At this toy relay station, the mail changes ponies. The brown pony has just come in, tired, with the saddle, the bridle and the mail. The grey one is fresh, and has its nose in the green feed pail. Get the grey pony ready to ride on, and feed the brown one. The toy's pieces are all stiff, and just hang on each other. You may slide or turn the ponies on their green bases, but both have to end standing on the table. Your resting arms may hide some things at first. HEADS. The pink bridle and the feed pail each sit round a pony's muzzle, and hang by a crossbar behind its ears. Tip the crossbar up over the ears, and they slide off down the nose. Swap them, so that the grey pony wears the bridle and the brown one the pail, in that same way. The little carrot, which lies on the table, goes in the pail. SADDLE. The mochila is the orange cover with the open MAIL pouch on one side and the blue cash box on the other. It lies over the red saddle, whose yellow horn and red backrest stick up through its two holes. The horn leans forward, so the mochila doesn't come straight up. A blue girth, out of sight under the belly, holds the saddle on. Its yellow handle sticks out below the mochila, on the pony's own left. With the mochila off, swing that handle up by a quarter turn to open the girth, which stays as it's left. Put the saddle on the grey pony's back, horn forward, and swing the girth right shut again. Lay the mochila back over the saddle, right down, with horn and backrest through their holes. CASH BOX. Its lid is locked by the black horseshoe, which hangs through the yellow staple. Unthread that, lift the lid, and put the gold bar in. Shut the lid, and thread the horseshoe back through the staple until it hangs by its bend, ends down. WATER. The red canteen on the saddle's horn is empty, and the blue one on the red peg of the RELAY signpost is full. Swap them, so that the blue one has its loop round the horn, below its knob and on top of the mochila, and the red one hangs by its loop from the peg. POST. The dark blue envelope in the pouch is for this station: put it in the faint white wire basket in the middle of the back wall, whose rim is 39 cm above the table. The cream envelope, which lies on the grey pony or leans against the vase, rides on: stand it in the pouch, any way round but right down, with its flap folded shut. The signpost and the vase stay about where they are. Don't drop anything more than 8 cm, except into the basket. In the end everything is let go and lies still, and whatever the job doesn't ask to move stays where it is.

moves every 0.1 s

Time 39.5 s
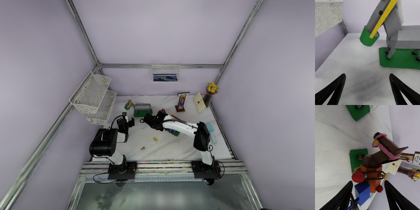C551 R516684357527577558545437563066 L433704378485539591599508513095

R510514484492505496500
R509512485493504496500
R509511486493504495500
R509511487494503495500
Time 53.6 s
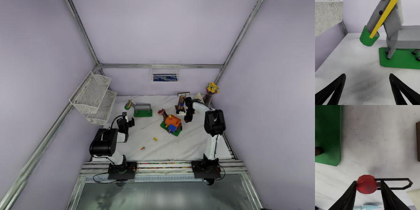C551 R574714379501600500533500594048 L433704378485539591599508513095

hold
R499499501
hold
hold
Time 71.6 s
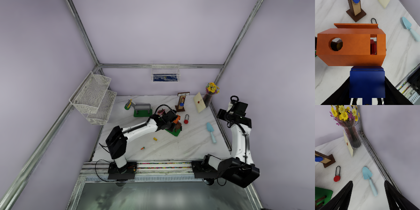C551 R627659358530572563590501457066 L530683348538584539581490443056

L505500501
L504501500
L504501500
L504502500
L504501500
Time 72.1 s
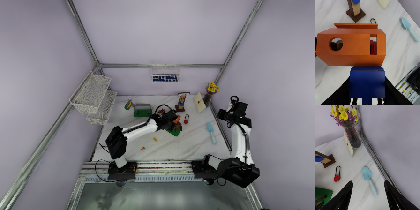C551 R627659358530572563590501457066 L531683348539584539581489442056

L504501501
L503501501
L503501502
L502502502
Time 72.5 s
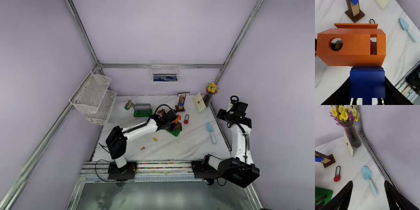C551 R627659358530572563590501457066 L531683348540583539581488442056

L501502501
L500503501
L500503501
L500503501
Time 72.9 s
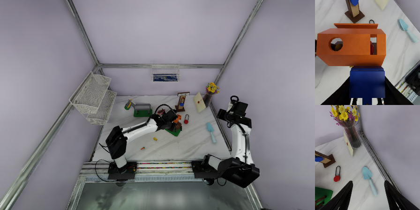C551 R627659358530572563590501457066 L532683348540583539581488442056

L504496494500500503490
L508489488501501505490
L516473480503503507490
L520464471504505510490
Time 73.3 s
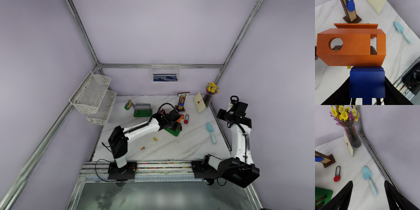C551 R627659358530572563590501457066 L538676346541582540579490439056

L524463468506507512490
L524468469507508514490
L523485476507510515490
L522499484506511515490
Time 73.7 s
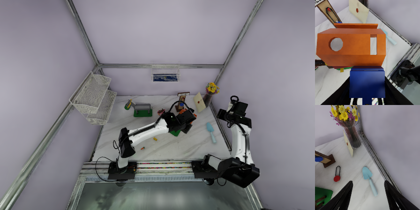C551 R627659358530572563590501457066 L553661337545579542571496430056

L518509489506511515490
L519519496505513513490
L522524502505514510490
L524526504504515508490
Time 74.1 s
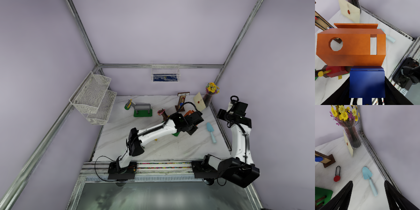C551 R627659358530572563590501457066 L562665337544581540562505422056

L525532504502516506490
L525535503500517504490
L524537504499517502490
L517527505499512501490
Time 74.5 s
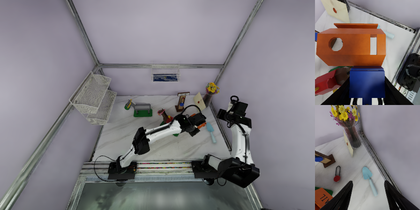C551 R627659358530572563590501457066 L569676338546583533550506414056

L516530505499512501490
L516535505498512501490
L518540505497514501490
L519547506496514501490
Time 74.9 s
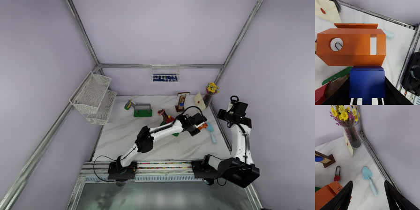C551 R627659358530572563590501457066 L575685340549583526541504409056

L517547506496514501490
L516540504497513500490
L513524502498510498490
L511516499499508498490
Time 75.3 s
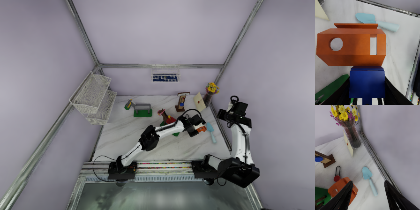C551 R627659358530572563590501457066 L578698343549585519533502406056

L509512498499507497490
L508513498499507498490
L506517498499506499490
L503520498498505501490
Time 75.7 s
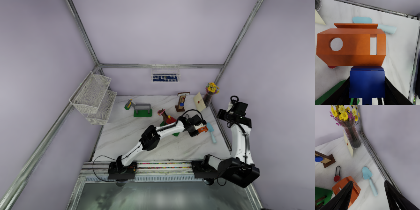C551 R627659358530572563590501457066 L581700343553583517529501404056

L501520497498504502490
L500519497498504502490
L500517497498504501490
L501516497498504501490
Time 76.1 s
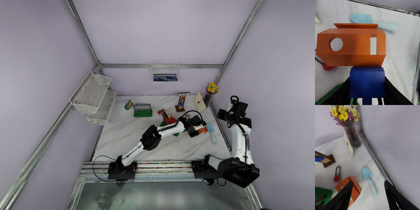C551 R627659358530572563590501457066 L581703343553584515527500404056

L500515497498504501490
L498515497498503502490
L497513497498503502490
L497510497499502502490
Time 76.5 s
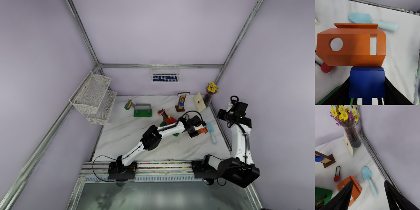C551 R627659358530572563590501457066 L582704343553584514526500403056

L498509497
L498510496
L497510496
L497509497
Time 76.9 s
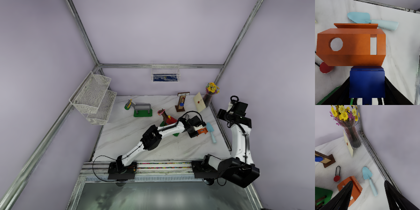C551 R627659358530572563590501457066 L581706343552584514525500403056

L498506497
L500502499
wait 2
L500505499
L500510500
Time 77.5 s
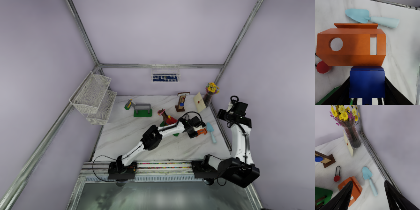C551 R627659358530572563590501457066 L581708342552585513525500403056

L500513500
L500510500
L502508501
L502507501
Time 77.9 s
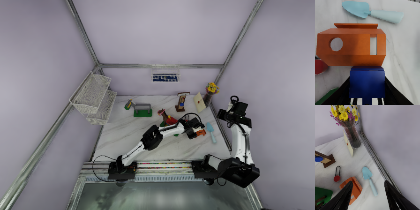C551 R627659358530572563590501457066 L580711342551585512525499403056

L502507501
L502509501
L501507501
L502503501
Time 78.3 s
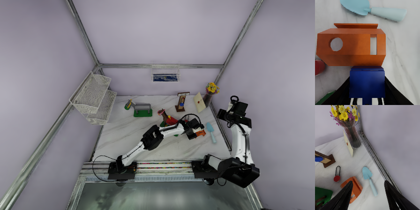C551 R627659358530572563590501457066 L581714342551585513524500403056

hold
hold
hold
L500500500500500499515
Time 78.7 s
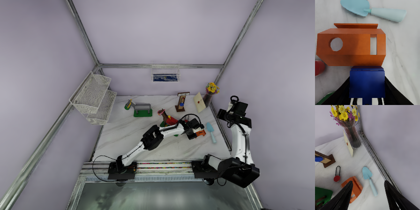C551 R627659358530572563590501457066 L581714342552585513524500403056

L500500500500500499515
L500500500500500500514
L498500499
L497500499
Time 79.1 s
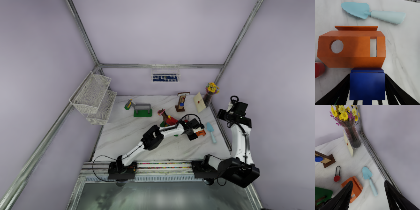C551 R627659358530572563590501457066 L582714343553584513524500403069

L496500499
L497500499
L497500499
L497500499
hold
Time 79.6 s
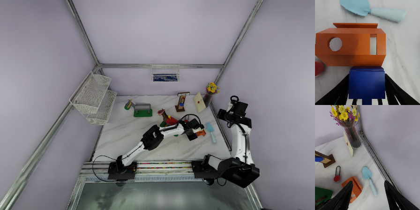C551 R627659358530572563590501457066 L581714342552585512524499403069

hold
L501498501
L501498501
L501498501
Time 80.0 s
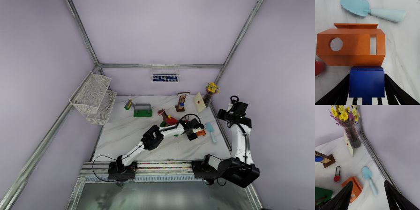C551 R627659358530572563590501457066 L581714342552585513524499403069

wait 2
L496494500
L492488498
L485475497
L478461495
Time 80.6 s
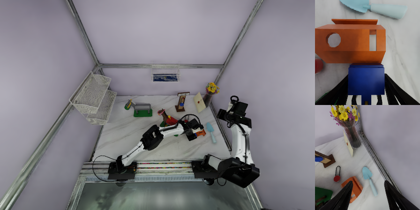C551 R627659358530572563590501457066 L578714341550586512524499403069

L477440496502499496500
L479428497503497494500
L478423493504495491500
L476426489505493490500
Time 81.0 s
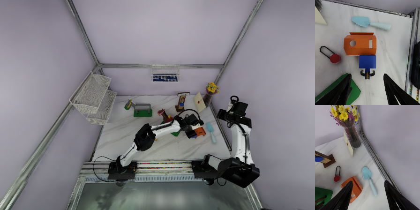C551 R627659358530572563590501457066 L573693340555582515526501403069

L468446486506490489466
L465458489508487487466
L472471493508487487481
L475478497509486484500
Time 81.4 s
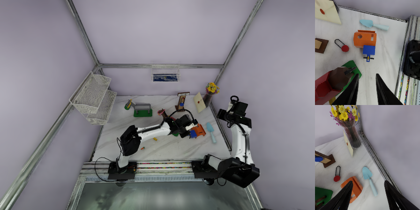C551 R627659358530572563590501457066 L559683336559577525535504406036

L474484500511485481500
L476488501509487483500
L477488503510486482500
L480487507512486480500
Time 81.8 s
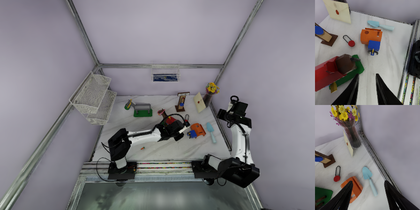C551 R627659358530572563590501457066 L548686335562569537546507411036

L474494505511486481500
L473497508511485481500
L474496512511485480500
L472498515512484479500
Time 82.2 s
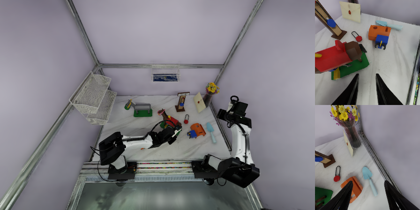C551 R627659358530572563590501457066 L537693335563560549556509417036

L482492514510487482500
L482493517509487482500
L482494519509486482500
L474504519509485482500
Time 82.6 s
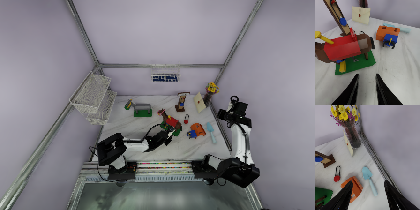C551 R627659358530572563590501457066 L529698337562551559565509424036

L471509522509485483500
L475508525509485482500
L479505525509486483500
L488498524508489484500
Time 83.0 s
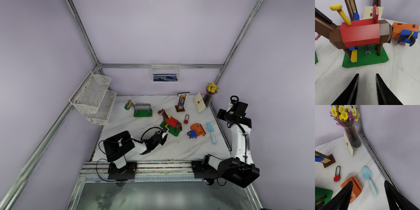C551 R627659358530572563590501457066 L521706343558545568573508433036

L495491523508491485500
L498489521507493486500
L499491517506494488500
L499492514505495490500
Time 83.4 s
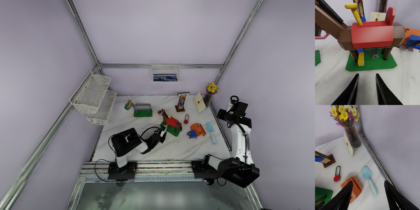C551 R627659358530572563590501457066 L520708349556537574578505438036

L499492512504496491500
L499492512503496492500
L500493512503496492500
L500495511503496493500
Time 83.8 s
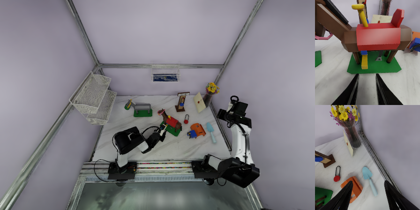C551 R627659358530572563590501457066 L519709352555533576580504440036

L500496508502497494500
L499494506502497494500
L500492504502498494500
L500492503502498495500
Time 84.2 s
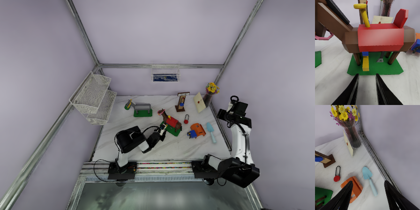C551 R627659358530572563590501457066 L520709353555532577580503441036

L499494503501498495500
L499495503501498496500
L499496502501498496500
L499498501
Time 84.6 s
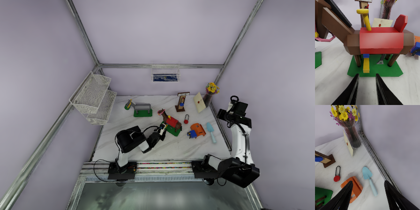C551 R627659358530572563590501457066 L520708354555529578581501442036

hold
hold
hold
L499502499
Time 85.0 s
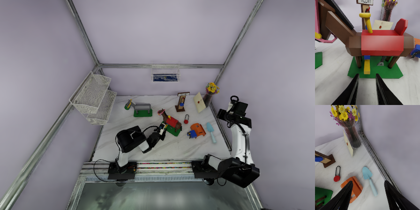C551 R627659358530572563590501457066 L520707354555528579582500443036

L499502499
L499502499
L499502499
L499502499
L499502499
L499502499
L499502499
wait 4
L504502505501501500500
L507503510
L509502513502501498500
L512497513503501497500
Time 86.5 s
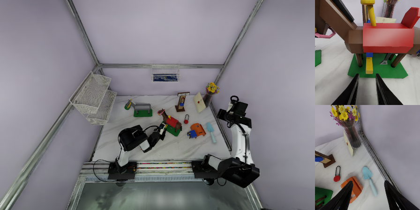C551 R627659358530572563590501457066 L520710356554530579582501443036

L512494511504502497500
L512493510503502497500
L511493510503502498500
L511494510503501498500
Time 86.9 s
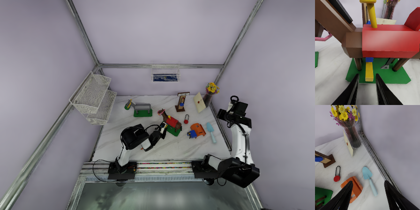C551 R627659358530572563590501457066 L522710359555528579582500443036

L510496509503501499500
L508497506
L506496504
L505494503
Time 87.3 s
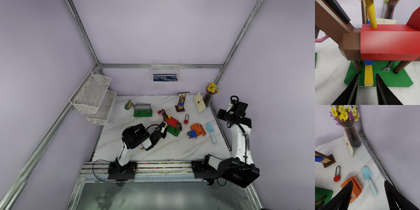C551 R627659358530572563590501457066 L523711360555528579582500443036

L505494503
L505494503
L505494503
L504495503
L502497502
hold
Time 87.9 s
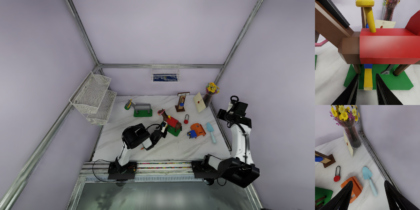C551 R627659358530572563590501457066 L524710361555527579582501443036

L501499500500501499471
L501499500500501499471
L500500500500500499486
L500500500500500500495
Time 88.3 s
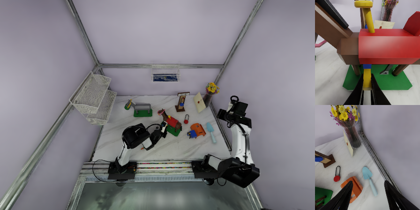C551 R627659358530572563590501457066 L524709361556526578581500442013

L500500500500500500495
L499500500499500500495
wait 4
L499497500497499501490
L499493499495499502490
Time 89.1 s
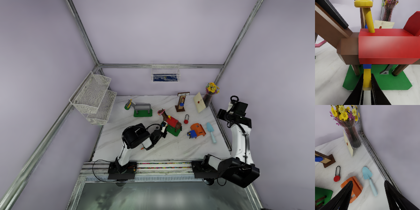C551 R627659358530572563590501457066 L524709361556527578581500441014

L498493498491499505490
L498493497487499507490
L498495496484499510490
L498497495481500511490
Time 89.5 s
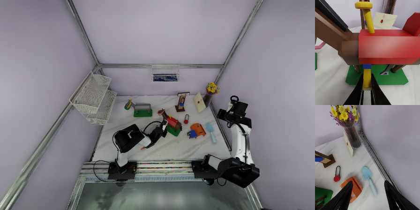C551 R627659358530572563590501457066 L523708360553541574581501442014

L497497495480500512490
L497497494479500513490
L496497493478499514490
L495497492478499514490
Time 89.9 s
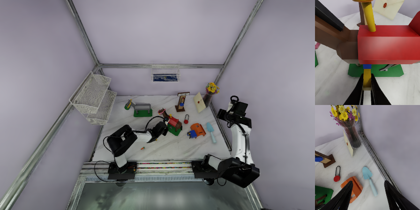C551 R627659358530572563590501457066 L523706359546561565581501441014

L493500490477499515490
L491503489476499516490
L491504489482499512490
L493505491488499508490
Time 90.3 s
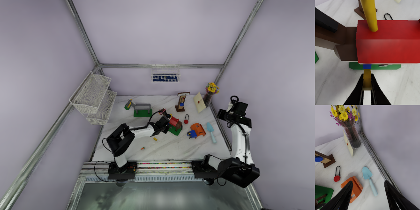C551 R627659358530572563590501457066 L523705358538576552581500441014

L494507492494499504490
L495506493495499503490
L495506494496499503490
L495506494496499503490
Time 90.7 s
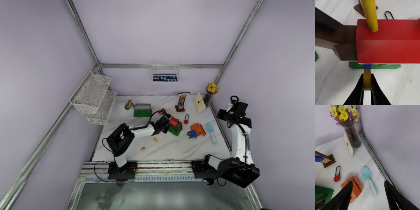C551 R627659358530572563590501457066 L522705358537578551581500441014

L495506495497500503490
L496506495497500503490
L496506496498500502490
L497505496
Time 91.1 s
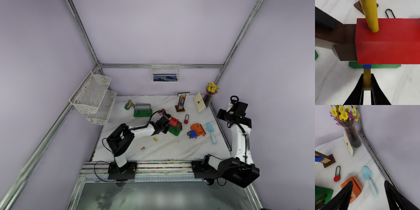C551 R627659358530572563590501457066 L522705357536579550581500442014

L498504497
L498504497
L498504498
L499503498
L499503498
L499503498
L498503499
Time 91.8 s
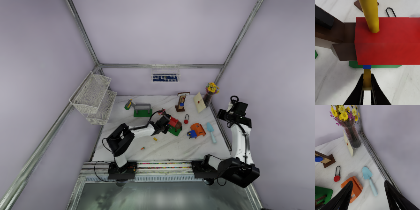C551 R627659358530572563590501457066 L521706357535580549581500442014

L499502499
hold
hold
L499501500500500501522
L499501500500500501522
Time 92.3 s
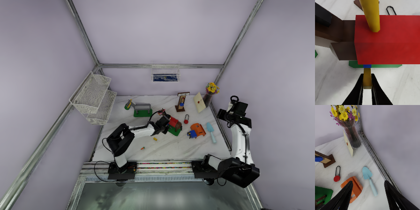C551 R627659358530572563590501457066 L520707356534581548581500442025

L500501501500500500518
L505495505
L507492507503500497500
L507492506503500497500
L507492506503500497500
